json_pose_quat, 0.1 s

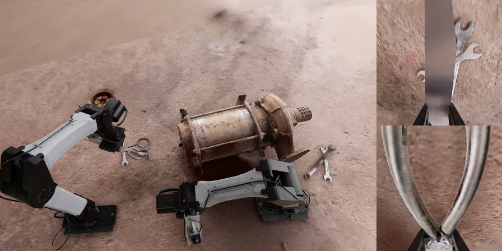R -1 -8 39, 1 1 -100, -15 99 1, 33. L 249 271 102, -1 1 -100, 95 -32 -1, 26. Camera -109 -7 864, 50 -2 -86, -6 -100 -1
{"right": {"position": [-0.001, -0.008, 0.039], "rotation": [0.005, -0.075, 0.997, 0.003], "gripper": 0.033}, "left": {"position": [0.249, 0.271, 0.102], "rotation": [0.005, -0.813, -0.582, 0.002], "gripper": 0.026}}

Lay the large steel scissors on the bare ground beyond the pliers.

{"right": {"position": [-0.002, -0.013, 0.024], "rotation": [0.000, -0.089, 0.996, -0.004], "gripper": 0.000}, "left": {"position": [0.249, 0.271, 0.101], "gripper": 0.000}}
